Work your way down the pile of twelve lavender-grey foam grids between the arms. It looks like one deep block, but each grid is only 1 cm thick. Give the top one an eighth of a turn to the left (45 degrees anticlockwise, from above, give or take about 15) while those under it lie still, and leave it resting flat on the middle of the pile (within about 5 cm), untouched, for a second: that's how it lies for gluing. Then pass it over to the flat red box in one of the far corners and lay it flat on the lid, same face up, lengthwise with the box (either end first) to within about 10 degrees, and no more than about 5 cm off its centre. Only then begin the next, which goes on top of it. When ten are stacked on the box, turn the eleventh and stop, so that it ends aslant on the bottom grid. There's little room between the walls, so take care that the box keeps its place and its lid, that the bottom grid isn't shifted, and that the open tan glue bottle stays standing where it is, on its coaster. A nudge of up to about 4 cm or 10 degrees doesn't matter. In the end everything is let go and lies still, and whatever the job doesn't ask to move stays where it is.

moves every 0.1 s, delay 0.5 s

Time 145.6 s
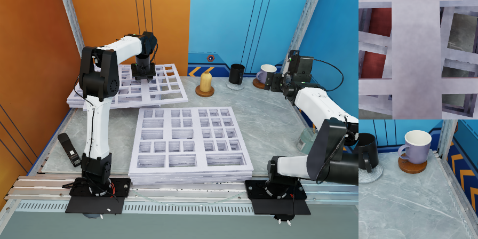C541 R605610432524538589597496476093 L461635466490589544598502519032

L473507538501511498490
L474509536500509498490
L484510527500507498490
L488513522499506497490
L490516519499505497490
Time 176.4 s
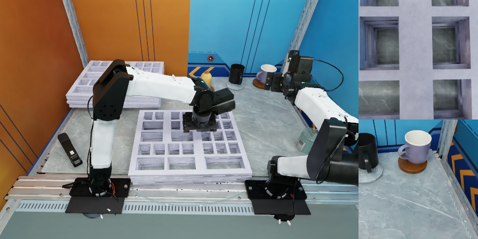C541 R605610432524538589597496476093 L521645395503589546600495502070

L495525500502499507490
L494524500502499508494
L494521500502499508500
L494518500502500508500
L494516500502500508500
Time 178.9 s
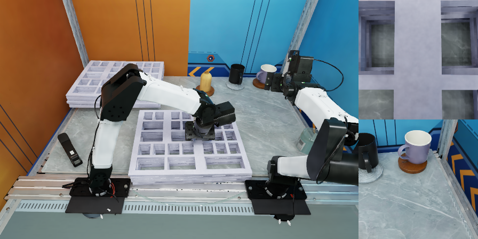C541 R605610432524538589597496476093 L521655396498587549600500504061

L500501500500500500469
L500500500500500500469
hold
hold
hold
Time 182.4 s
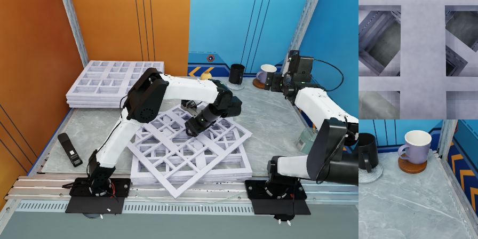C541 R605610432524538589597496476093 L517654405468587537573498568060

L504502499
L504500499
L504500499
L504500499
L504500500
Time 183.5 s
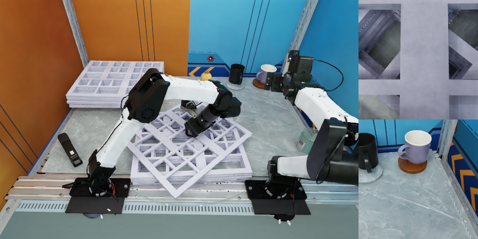C541 R605610432524538589597496476093 L517655405467587536574500568060

hold
hold
hold
L500499500500500500460
L500499500500500500460
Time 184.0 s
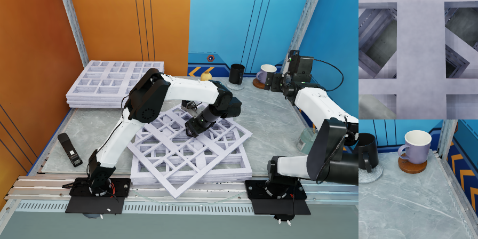C541 R605610432524538589597496476093 L517656405467587536574500567060

L500499500500500500460
L500500500500500500469
L500500500500500500469
L500500500500500500469
L500492500
L500484500
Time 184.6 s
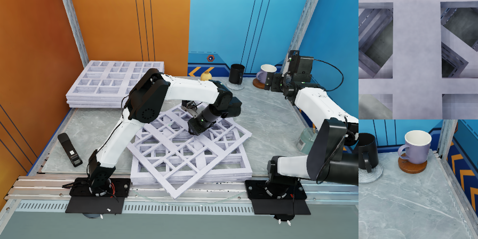C541 R605610432524538589597496476093 L517655405467587536574500567032

L500464499500504500490
L497449497500507502490
L492442500499512504490
L488439503499515504490
L479450513500515505490
L474460523500514504490
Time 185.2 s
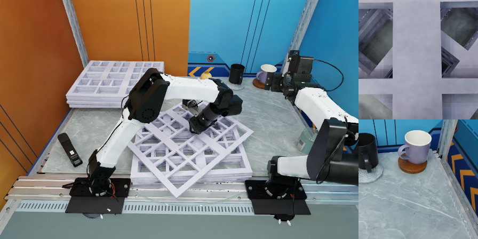C541 R605610432524538589597496476093 L519653406469588537574497567032

L469472534501510504490
L468481541502507503490
L470489542502507502490
L474491541503507501490
L477490540504508500490
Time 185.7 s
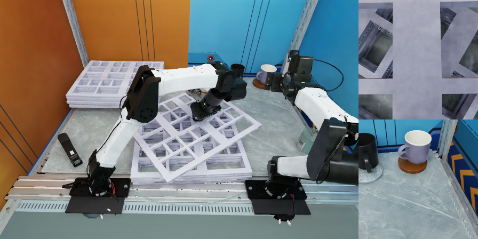C541 R605610432524538589597496476093 L521638406475588539582498557032

L478488540504508499490
L477488540505509498490
L476487540505509498490
L476488539504510498490
L478487539504510497490
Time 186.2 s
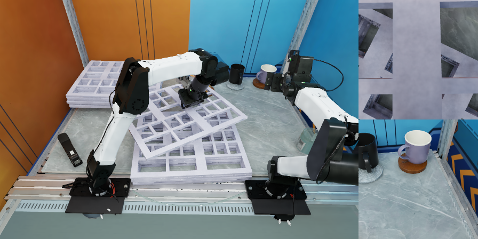C541 R605610432524538589597496476093 L509634421475589539586503550032

L478489537504511497490
L477489536504511497490
L477488536504511497490
L477486537504511497490
L476487536504511496490
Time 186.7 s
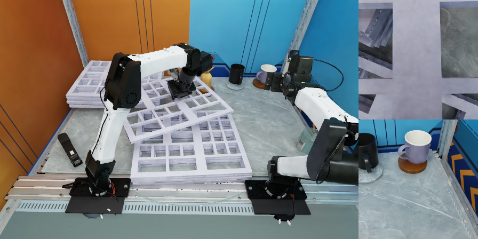C541 R605610432524538589597496476093 L499634435477588541590503543032

L476487535505511497490
L475487535505511497490
L475486534505512497490
L475486534505512496490
L475486535505511497490
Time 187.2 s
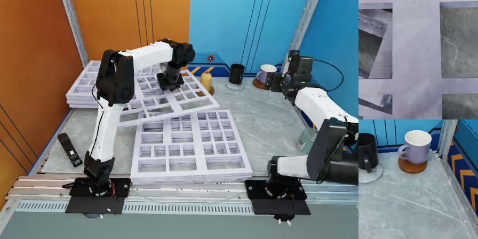C541 R605610432524538589597496476093 L488635448481589542594504534032

L475486536506511497490
L476486537506511497490
L475490538506512497490
L474494538505512497490
L473496537505512498490
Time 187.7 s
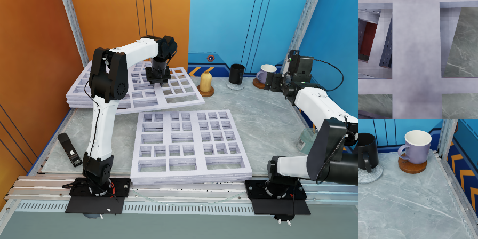C541 R605610432524538589597496476093 L475635459486590542597503524032

L473494537505511498490
L473493537506511498490
L472492536506511498490
L470493534505511498490
L468494533505510498490
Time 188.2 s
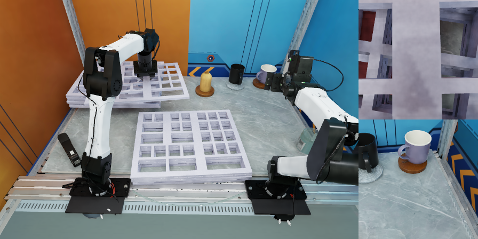C541 R605610432524538589597496476093 L462633470493590543599501514032

L468495532504509499490
L469497530503507499490
L479497522502506499490
L484500517502505499490
L486502514501504499490
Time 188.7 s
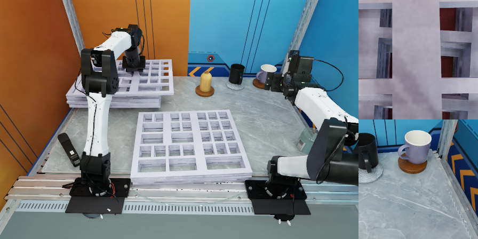C541 R605610432524538589597496476093 L449632481498589546600500504032

L490507514502503499490
L492511512503501499490
L495514507
L497510509504501498490
L498499510506501499490
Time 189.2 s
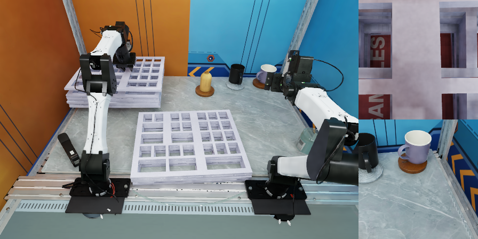C541 R605610432524538589597496476093 L439633489500588547600500500032

L497497506505501499490
L497497504504501499490
L497497501504501499529
L497497498504500499529
L497496498503500499526
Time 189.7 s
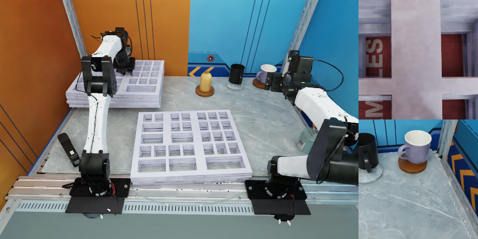C541 R605610432524538589597496476093 L437640492501590544600500498032

L497488502505500499500
L497488501504500499500
L497488501504500499500
L497488501504500499500
L497488501504500499500
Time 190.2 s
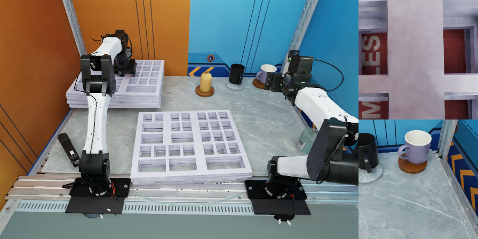C541 R605610432524538589597496476093 L437642491501589545600500497059

L497488502504500499500
L497489504504500499500
L498490505504500499500
L500493504503500500500
L501495503
L501497502
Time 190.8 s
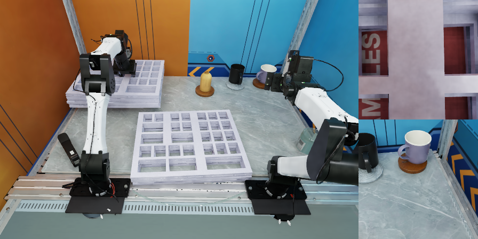C541 R605610432524538589597496476093 L437642490502589545600499497060

L501499501
hold
hold
L501492500
L501483500
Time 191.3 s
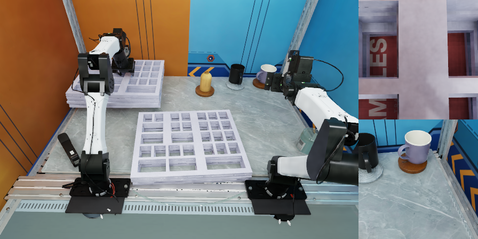C541 R605610432524538589597496476093 L436640491502588547600499498060

L504472497
L507470493
L514492480495500500511
L520513470491499500511
L529524462490499500506
L533510467497498500500
L532497472502496500500
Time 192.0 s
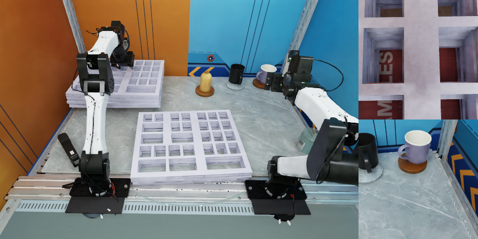C541 R605610432524538589597496476093 L436629493502584553600499498060

L529491475505495500500
L527494476504494500500
L526500474502494500500
L527504473501494500500
L526505472501494500500
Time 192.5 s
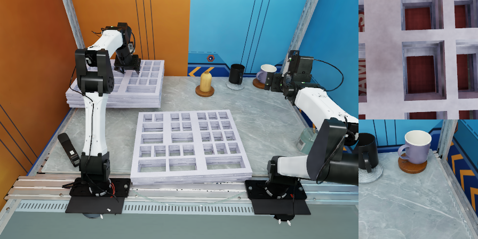C541 R605610432524538589597496476093 L445631479504589545600498495070

L526504471501494501500
L526502471501494501500
L526502471501494501500
L525503471501494501500
L524505470500493501500
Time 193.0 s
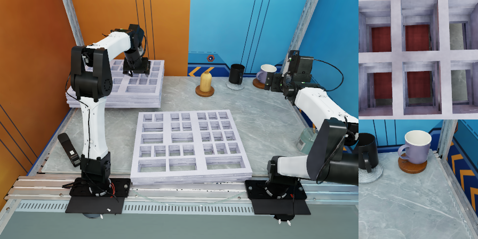C541 R605610432524538589597496476093 L456628468503588548600498496070

L524505469500493501500
L524505469500493501500
L523506468499493501500
L522506468499493502500
L521507466499492503500
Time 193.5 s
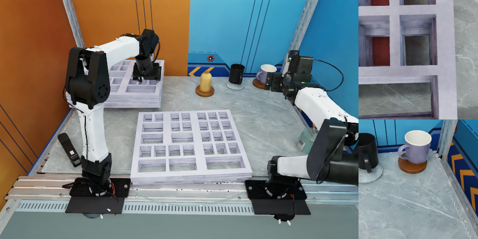C541 R605610432524538589597496476093 L470628454503587549600498497070

L520508465498492503500
L519509464498492504500
L517508464498492504500
L516509464498492504500
L516508464498492505500
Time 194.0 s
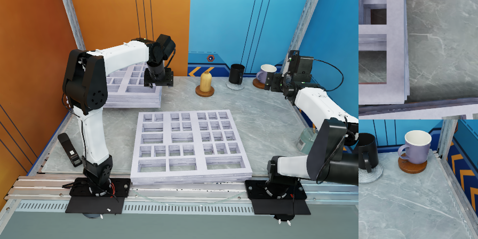C541 R605610432524538589597496476093 L484627442504586551600496498070

L515508465498492505500
L516507466499493505500
L518505468500493505500
L520506469500493505500
L521508470500493506500
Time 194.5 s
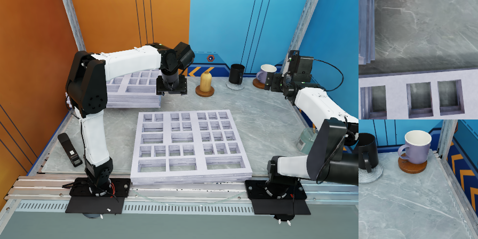C541 R605610432524538589597496476093 L497627428505586551600495499070

L518518471499493507500
L516525473499493507500
L514533476500494507500
L513537478500494507500
L512543480501495507500
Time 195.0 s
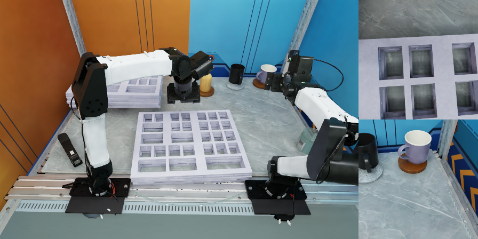C541 R605610432524538589597496476093 L508626413506586551600493501070

L510548482501495508500
L506551488501495507500
L503548494502496506500
L499542498502496506500
L498536501503497505500
